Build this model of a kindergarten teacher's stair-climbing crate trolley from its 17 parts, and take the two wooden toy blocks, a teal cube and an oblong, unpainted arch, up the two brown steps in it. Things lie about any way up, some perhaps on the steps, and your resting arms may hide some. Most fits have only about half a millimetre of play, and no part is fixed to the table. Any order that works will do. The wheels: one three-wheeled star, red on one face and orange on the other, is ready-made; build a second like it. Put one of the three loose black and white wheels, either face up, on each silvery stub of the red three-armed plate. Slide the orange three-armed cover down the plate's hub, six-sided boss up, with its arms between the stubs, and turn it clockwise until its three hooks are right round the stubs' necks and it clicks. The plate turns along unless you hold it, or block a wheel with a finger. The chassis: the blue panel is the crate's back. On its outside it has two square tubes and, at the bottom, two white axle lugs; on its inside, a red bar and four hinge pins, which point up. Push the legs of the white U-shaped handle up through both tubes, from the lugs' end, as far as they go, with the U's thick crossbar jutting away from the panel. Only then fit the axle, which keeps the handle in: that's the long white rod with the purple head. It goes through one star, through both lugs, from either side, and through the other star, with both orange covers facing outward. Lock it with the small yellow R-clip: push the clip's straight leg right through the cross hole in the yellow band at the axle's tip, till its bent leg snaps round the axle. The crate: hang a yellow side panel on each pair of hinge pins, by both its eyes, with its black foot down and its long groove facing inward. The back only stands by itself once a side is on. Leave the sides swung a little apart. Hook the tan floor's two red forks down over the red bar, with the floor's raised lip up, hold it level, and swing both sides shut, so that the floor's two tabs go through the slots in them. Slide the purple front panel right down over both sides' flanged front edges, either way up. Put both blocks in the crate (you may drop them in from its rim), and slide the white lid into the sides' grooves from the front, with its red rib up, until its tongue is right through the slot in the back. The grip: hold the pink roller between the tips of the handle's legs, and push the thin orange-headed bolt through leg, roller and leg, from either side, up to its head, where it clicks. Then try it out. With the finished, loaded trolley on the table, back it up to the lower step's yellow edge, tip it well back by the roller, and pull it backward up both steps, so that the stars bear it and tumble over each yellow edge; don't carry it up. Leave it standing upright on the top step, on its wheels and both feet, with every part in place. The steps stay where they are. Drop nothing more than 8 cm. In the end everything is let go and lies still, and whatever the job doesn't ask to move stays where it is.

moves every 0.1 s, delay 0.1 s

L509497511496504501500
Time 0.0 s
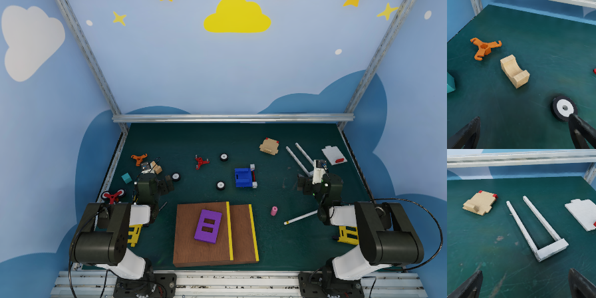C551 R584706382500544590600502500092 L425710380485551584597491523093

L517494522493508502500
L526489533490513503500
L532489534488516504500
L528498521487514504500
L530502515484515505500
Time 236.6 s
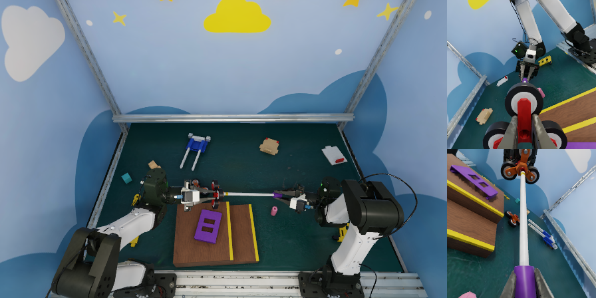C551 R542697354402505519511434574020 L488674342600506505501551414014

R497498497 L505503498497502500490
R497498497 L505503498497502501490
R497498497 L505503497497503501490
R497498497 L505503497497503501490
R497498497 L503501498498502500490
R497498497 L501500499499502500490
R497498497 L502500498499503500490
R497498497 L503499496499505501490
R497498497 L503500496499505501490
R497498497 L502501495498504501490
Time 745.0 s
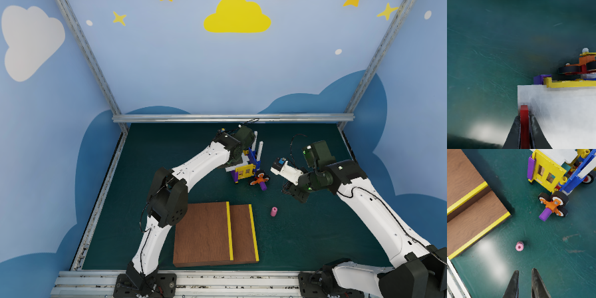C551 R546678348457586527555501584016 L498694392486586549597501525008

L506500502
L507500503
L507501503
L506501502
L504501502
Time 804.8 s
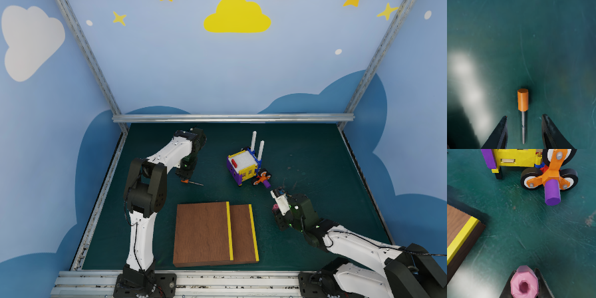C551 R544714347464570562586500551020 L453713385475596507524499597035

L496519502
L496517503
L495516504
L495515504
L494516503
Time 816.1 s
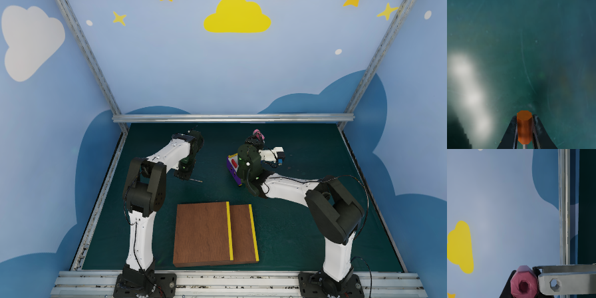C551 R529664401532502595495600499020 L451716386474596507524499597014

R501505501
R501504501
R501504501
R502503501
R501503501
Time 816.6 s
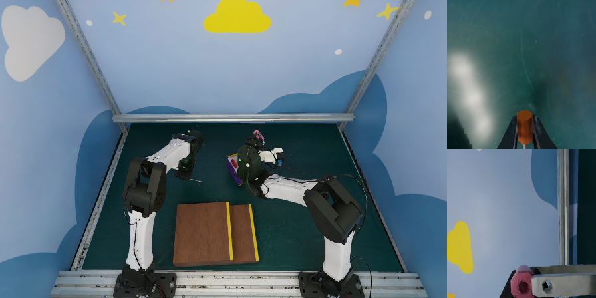C551 R529666401532502595495600500020 L451716386474596507524499597014

R501502501
R501502501
R501502501
R501502501
hold
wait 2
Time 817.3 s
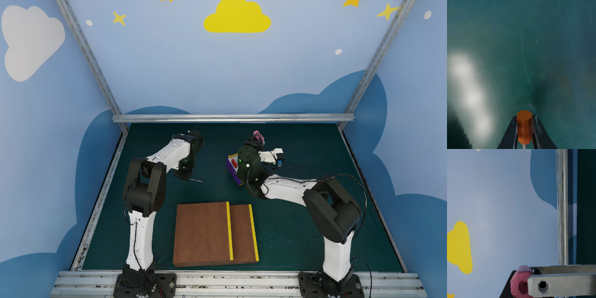C551 R529666401532502595495600499020 L451716386474596507524499597014

hold
R500502500 L507489507502501497490
R500505500 L513477514504503495490
R499506500 L522474524507504491490
R499506501 L527478525507506488490
R499505501 L527489519504507489490
L529495519504508488490
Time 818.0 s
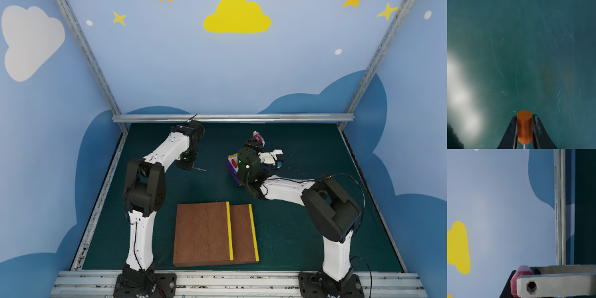C551 R529669401532503595495600499020 L456706396483597520527485595014

L533495524505509487490
R499498500 L533493526507509487490
R500498500 L536489531510510486490
L538488532512511485490
L537488530511510486490
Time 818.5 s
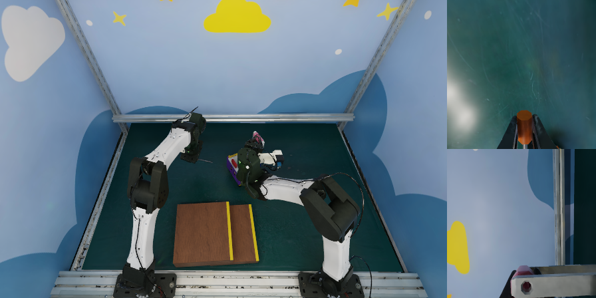C551 R529669401532502595495600499020 L464703405497596528532474591014

L540487532512511485490
L543484534514512485490
L540485530513512486490
L542481530514513486490
L544478532516514485490
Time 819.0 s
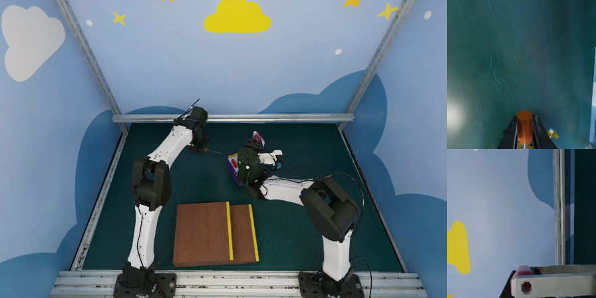C551 R529669401532502595495600499020 L473700415513591539536459584014

L540479529515512487490
L542476529516513487490
L545472530518515486490
L540473526516513487490
L542469525518515487490
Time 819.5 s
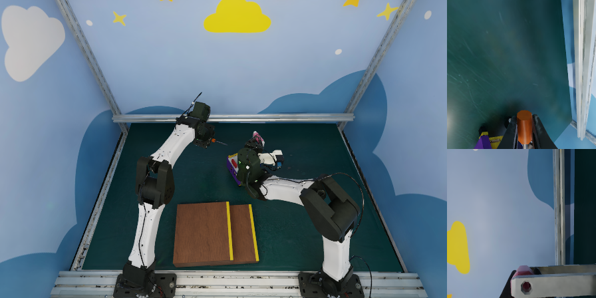C551 R529669401532502595495600499020 L482695424527583548538445574014

L544465525519516486490
L540468521517514488490
L543464520519515488490
L545460519521516487490
L539464516519514489490
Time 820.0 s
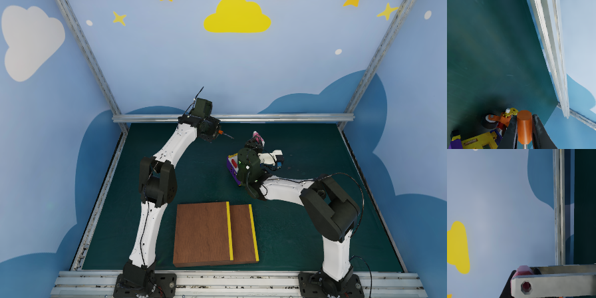C551 R529669401532502595495600499020 L492688431543571555540430559014

L541459514521515488490
L543455512523517488490
L538460510520515489490
L539459506521515489490
L538459503520514490490
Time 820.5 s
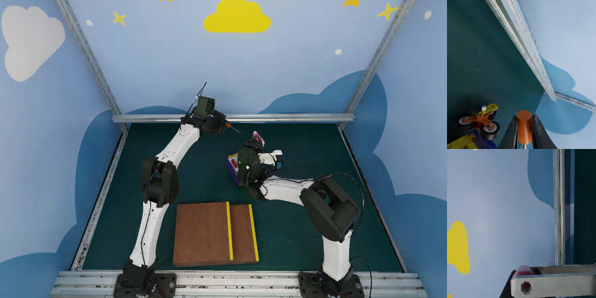C551 R529669401532502595495600499020 L500681434554560559540420544014

L538459501520514490490
L533465499517512492490
L529469495515511493490
L525473492513509493490
L523474490512508494490
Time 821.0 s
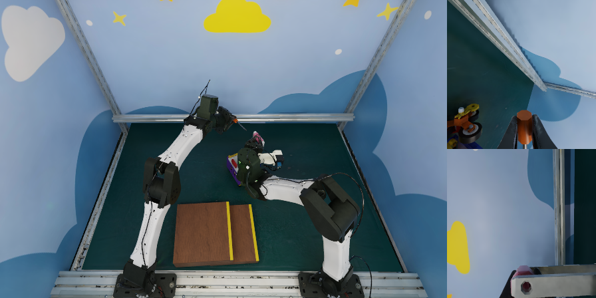C551 R529669401532502595495600499020 L508677434563550560539413531014

L522466489513508493490
L522452489515508492490
L521445489516508492490
L519441489517507492490
L518441489517507492490
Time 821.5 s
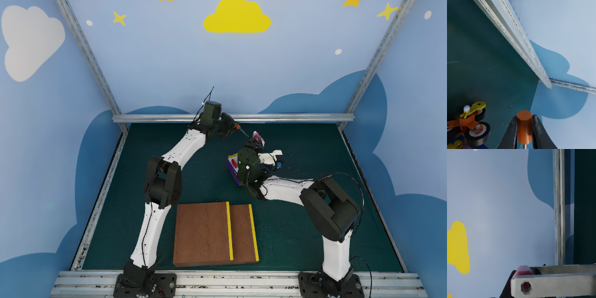C551 R529669401532502595495600499020 L510682432564550558540414531014

L517445491515506492490
L515449493514506493490
L514452494513506493490
L513453494513506493490
L513453494513506493490
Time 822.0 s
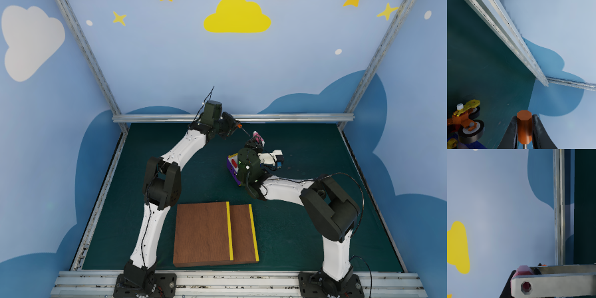C551 R529669401532502595495600499020 L512680431565548558539412528014

L512453494513505494490
L511457494512505494490
L509465496510504495490
L505480499506502497490
L501497502
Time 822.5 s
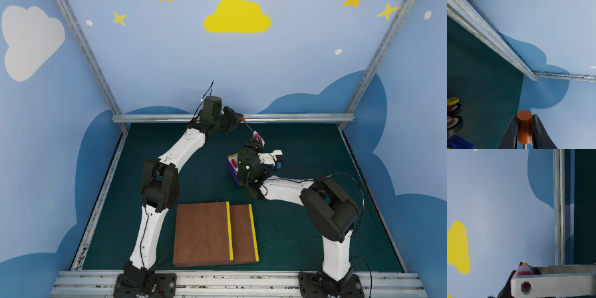C551 R529669401532502595495600499020 L515666429571536560534407516014

L499508503
L499509502
L499509502
L499509502
L499509502
L499509502
L499508502
L499508502
L499508502
R500500501501500501490 L499508502
R501500501 L499508502
L500509501499500500490
L501508500500501500490
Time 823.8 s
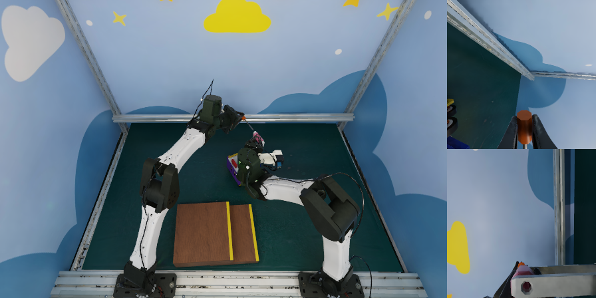C551 R529669401532502595495600499020 L515667429571537560534407516014

L501507500
L503505500
L503504499502502499490
L503503499502502499490
L503502499
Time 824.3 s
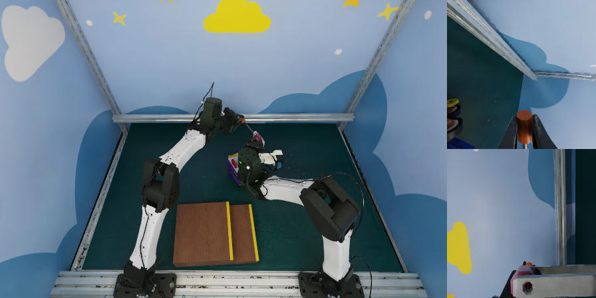C551 R529668401532502595494600500020 L515670429571538559535408517014

L503497499
L503496499502502499490
L503497499
L503497499
L503497499
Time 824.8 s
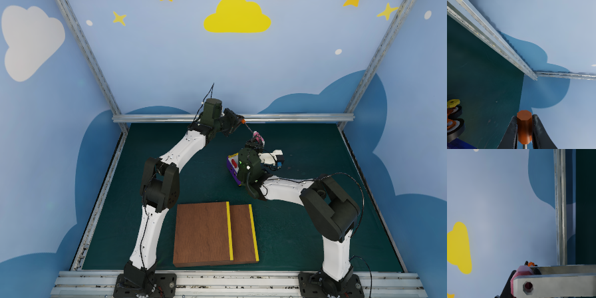C551 R529668402532502595494600500020 L515671429571537559535408516014

L502498499
hold
hold
hold
hold
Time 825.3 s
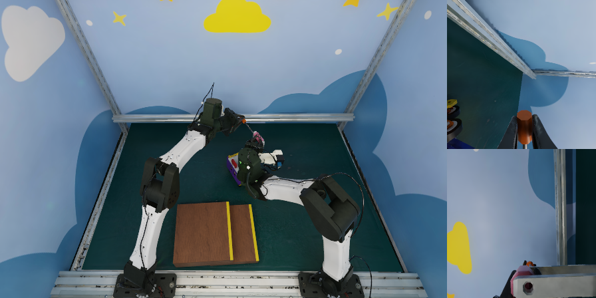C551 R529669402532502595494600500020 L516670429573536559534407515014

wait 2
R500502500
R501502500
R501503500500500501490
R502503500
R502502500 L501500500
R501501501 L501499499
R501500500 L501497498
L502495498
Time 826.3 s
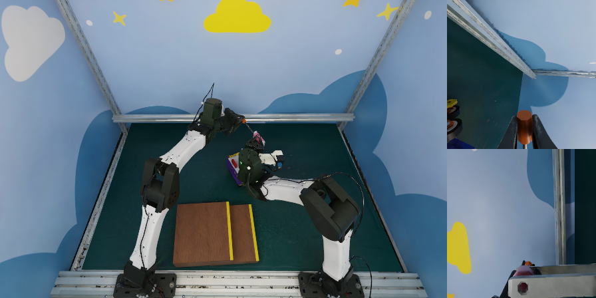C551 R529669402531502595493600500020 L516670429573536558534407515014

L502494497
L502493497
L502493497
L501493498
L500493498
L500493498
L500493498
L500493499
L500492499
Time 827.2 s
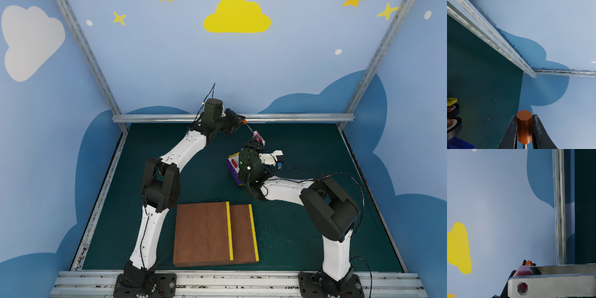C551 R529669402531502595493600500020 L517671428573537558535408516014

L499492500
L499493500
L498494500
L499494500
L499494500
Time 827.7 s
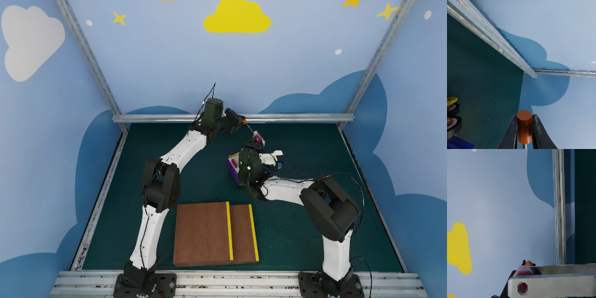C551 R529669402531502595493600500020 L517670428572537558535408516014

L499493500
L498496503500500500490
L496499505
L495500508
L494506509
L495511508497501502490
L495517509496501502490
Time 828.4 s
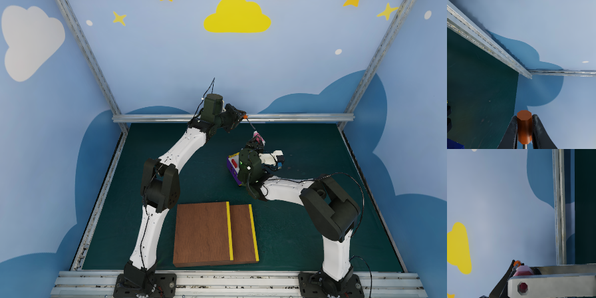C551 R529669402531502595493600500020 L517662429573533560533406512014

L497526506495501503490
L498534502494501503490
L500535501494502503490
L500534500495502503490
L501531498495502503490
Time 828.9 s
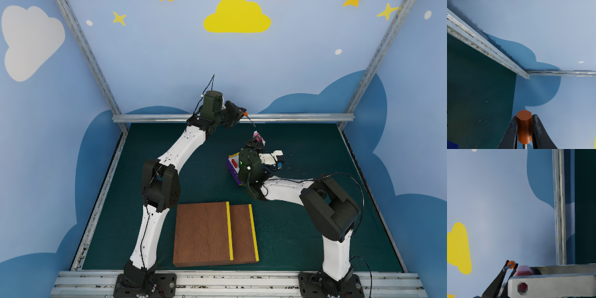C551 R530669402532502595493600500020 L517661429573534560533407512014

L502530497495502502490
L502525497497501502490
L501521498498501501490
L501515499
L501507500
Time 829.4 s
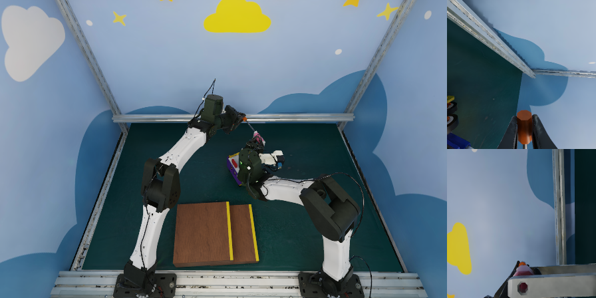C551 R530669402532502595493600500020 L516667428572538558536408517014

L501503501
L501504500
L501503500
L501502500
L501498500
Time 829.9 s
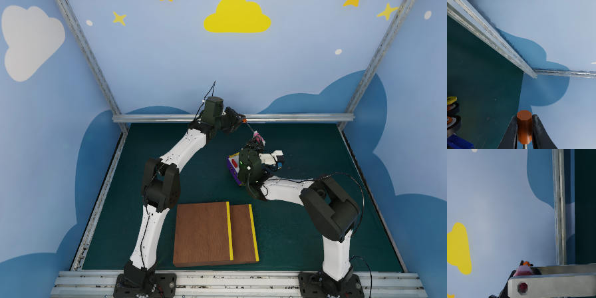C551 R530669402532502595493600500020 L516669428572538558535408516014

hold
hold
hold
hold
L500501499
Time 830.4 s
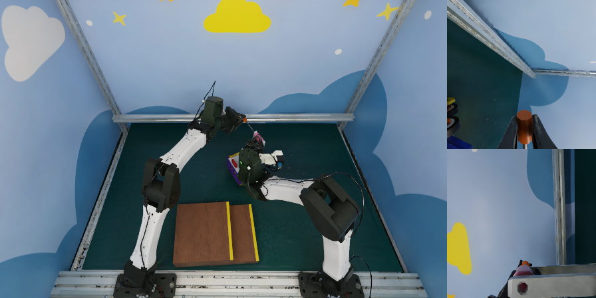C551 R530669402532502595493600500020 L517669428573537558535408515014

L501501498
L501501497
L502500496
L502498496
L503494495
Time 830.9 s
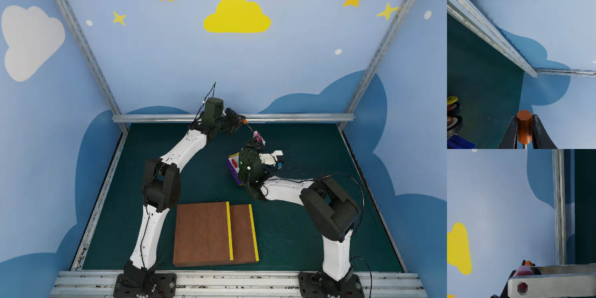C551 R530669402532502595493600500020 L517671428573539557536408516014

L502492495
L501491495
L502491495
L503492495
L503492495
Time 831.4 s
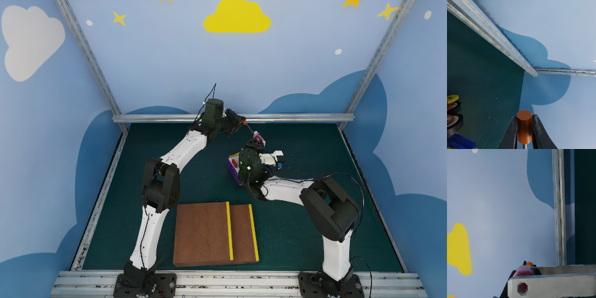C551 R530669401532502595493600500020 L517671427573538557536408516014

L503492495
L503492495
L504493495
L504493495
L504493496
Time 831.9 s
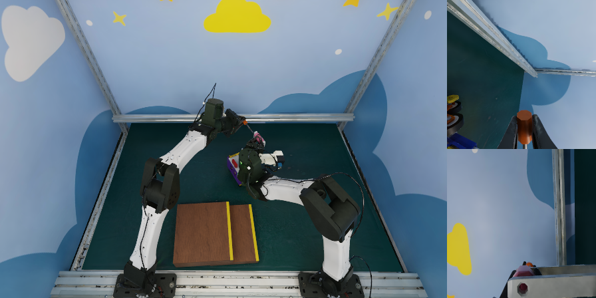C551 R530669401532502595493600500020 L517670427572538558536408516014

L504494496
L504496497
L504499497
L504500497
L503500497
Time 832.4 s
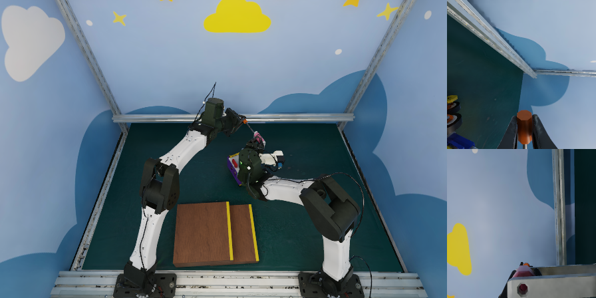C551 R530669401533502595493600500020 L517669427572538559536408516014

L503499497
L503500497
L503500497
L503500497
L503499497
L503499498
L503500498
L503499498
L502500498
L502500498
L502500498
L502499498
L502500498
L502500498
L502499498
L499500502
L497500505
L496500506499500500490
L496499509
L494502512499501501490
L489503518
L487502522
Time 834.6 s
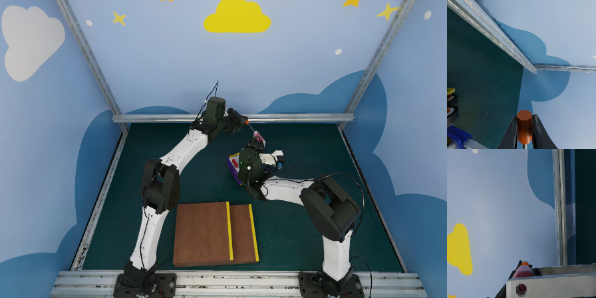C551 R530669402532502595492600501020 L519668425574539555537408516014

L485501525502497500490
L485500525503497499490
L484500524503496499490
R498502499 L482500523504495499490
R498501499 L482500523504495499490
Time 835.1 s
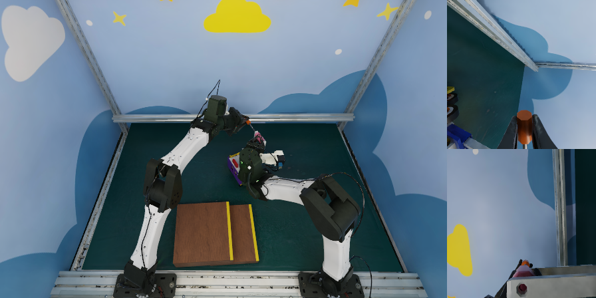C551 R530669402533502594492600501020 L520668425575541552538409517014

R499502500 L482500523504495499490
L482500523503495499490
L485500521503495499490
L485500519503494499490
L484499518503493500490
L484499517503493501490
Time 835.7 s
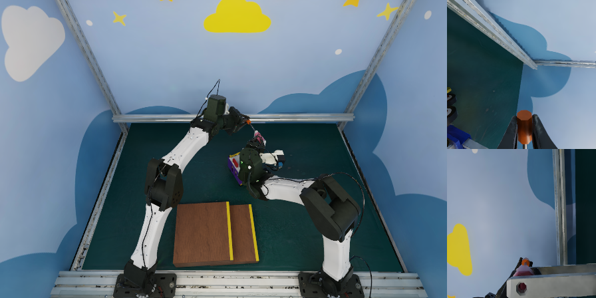C551 R530669402532502595492600501020 L520669426577539550537408516014

L486499516503493501490
L487499515503493501490
R501501498 L487499514503493501490
R501501498 L487499514503493501490
R501501498 L487499513503493501490
R501501498 L487499513503493501490
L487499513503493501490
L487499513503493501490
L487499513503493501490
L487499513503493501490
L487499513503493501490
L487499513503493501490
L487499513503493501490
L492499506502495501490
L497500501502495500490
L499501497502496500490
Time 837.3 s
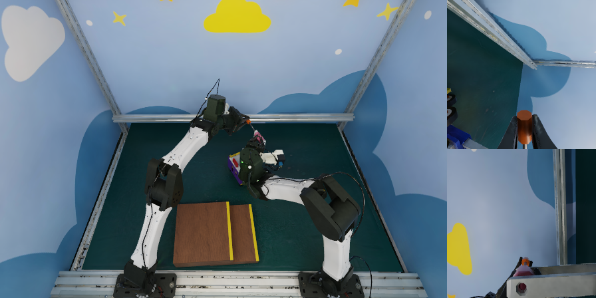C551 R530669402531502595493600501020 L521669426577539550536408515014

L500500496501496501490
R500499498 L498499494502495502490
R500499498 L498499492502493503490
R500499498 L499499490502493503490
L502500487500496504490
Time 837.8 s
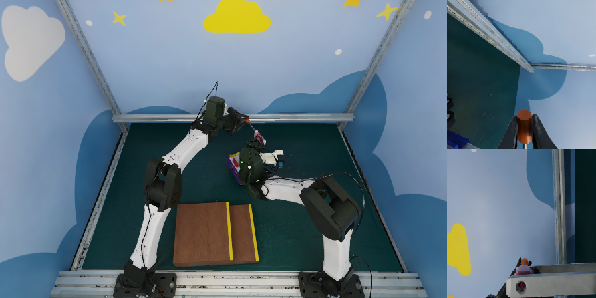C551 R530670402532502595493600500020 L518668429573534559533406513014

R502498501 L510504477497502503490
R503498502 L516507471495506503490
R503498502 L519509468493507503490
R502498502 L521509466493508504490
R501498501 L522509465493509504490
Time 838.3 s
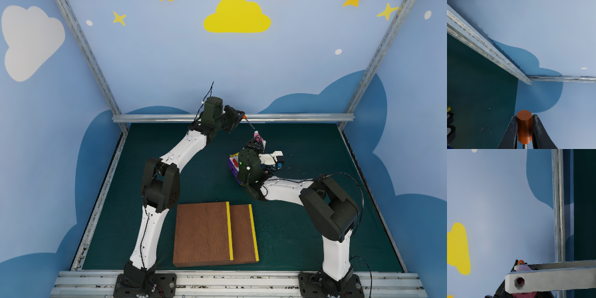C551 R530670401532502595493600500020 L516666431570532564532406512014

R501498501 L522509464493509504490
R501499501 L522509464493509504490
R500499501 L523510464493509504490
R500498501 L523510465493509503490
L524511465493510503490
